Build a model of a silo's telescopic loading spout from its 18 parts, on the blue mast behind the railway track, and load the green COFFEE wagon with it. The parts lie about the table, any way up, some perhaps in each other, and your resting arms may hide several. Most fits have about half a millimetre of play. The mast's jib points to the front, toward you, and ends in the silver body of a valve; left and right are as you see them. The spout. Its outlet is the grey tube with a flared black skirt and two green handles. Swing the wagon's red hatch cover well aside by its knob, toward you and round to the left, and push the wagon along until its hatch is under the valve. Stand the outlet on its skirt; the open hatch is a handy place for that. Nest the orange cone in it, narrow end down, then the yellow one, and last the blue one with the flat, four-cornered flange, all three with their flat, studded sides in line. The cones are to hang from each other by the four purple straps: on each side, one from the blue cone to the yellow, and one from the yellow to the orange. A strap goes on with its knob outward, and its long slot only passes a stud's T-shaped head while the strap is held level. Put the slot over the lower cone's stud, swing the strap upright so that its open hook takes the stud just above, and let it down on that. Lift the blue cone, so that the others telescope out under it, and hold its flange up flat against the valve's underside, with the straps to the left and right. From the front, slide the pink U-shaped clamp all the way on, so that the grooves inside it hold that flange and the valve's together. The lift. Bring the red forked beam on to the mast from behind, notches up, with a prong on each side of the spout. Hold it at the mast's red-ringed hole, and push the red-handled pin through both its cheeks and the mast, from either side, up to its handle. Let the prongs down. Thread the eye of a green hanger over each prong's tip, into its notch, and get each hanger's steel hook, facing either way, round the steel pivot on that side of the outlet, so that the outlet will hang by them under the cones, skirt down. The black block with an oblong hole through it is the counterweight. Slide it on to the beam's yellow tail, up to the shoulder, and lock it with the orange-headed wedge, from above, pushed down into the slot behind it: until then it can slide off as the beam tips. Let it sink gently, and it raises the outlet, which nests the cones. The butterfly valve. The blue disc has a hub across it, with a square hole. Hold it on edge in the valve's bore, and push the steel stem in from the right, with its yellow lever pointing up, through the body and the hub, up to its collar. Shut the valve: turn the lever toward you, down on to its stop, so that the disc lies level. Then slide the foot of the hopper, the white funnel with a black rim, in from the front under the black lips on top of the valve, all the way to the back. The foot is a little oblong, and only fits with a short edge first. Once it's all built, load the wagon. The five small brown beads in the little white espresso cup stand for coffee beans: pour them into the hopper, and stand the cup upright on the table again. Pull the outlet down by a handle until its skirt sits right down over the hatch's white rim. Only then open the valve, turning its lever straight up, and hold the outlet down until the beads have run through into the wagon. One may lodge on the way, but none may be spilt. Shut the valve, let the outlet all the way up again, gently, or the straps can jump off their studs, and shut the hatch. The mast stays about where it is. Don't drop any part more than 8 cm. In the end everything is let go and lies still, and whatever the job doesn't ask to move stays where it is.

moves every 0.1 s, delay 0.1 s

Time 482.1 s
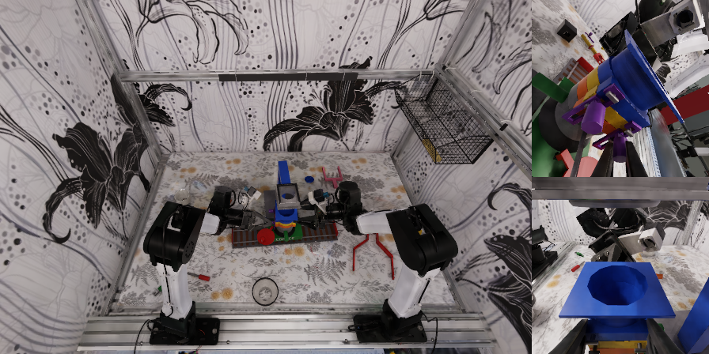C551 R522686368401513500500500600053 L504692363598513488503420441011

R500510499496501498490 L500505500
R500510499496501498490 L500506500
R500510498496501498490 L500505500
R500510499496501498490 L500505499
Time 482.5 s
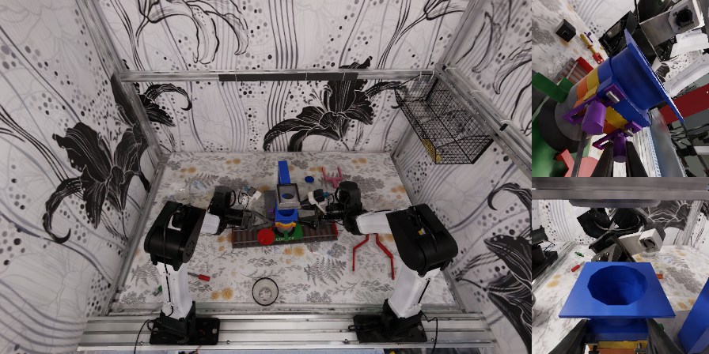C551 R522686368401513500500500600053 L504692363598512487502420440011

R500510499496501498490 L500504499
R500510499496501498490 L500504500
R500510499496501498490 L500504500
R500510498496501498490 L500504500
R500510499496501498490 L500503500
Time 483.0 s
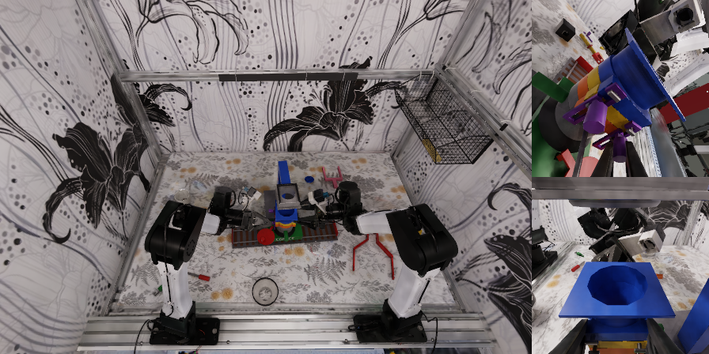C551 R522686368401513500500500600053 L504692363598512487502420440011

R500510499496501498490 L500503500
R500510499496501498490 L500503500
R500510499496501498490 L499503500
R500510499496501498490 L499503500
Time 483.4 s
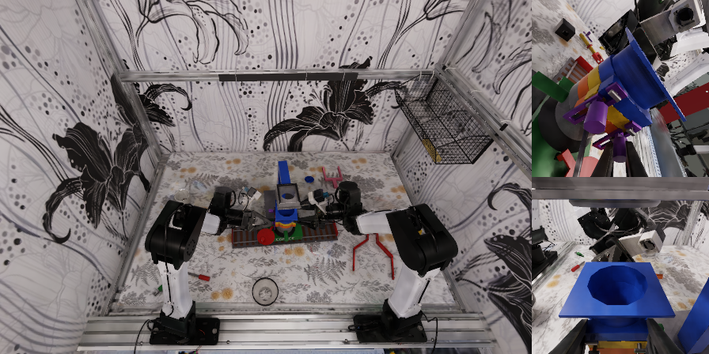C551 R522686368401513500500500600053 L504693363598512487501420440011

R500510499496501498490 L500502500
R500510499496501498490 L500502499
R500510499496501498490 L500502500
R500510499496501498490 L500502500
R500510499496501498490 L500502500
R500510499496501498490 L500502500
R500510499496501498490 L500502500500499501514
R500510499496501498490 L500502500500499501512
R500510498496500498490 L500502500500499501510
R500510499496501498490 L500497496
R501510499496501498490 L500497496501502498500
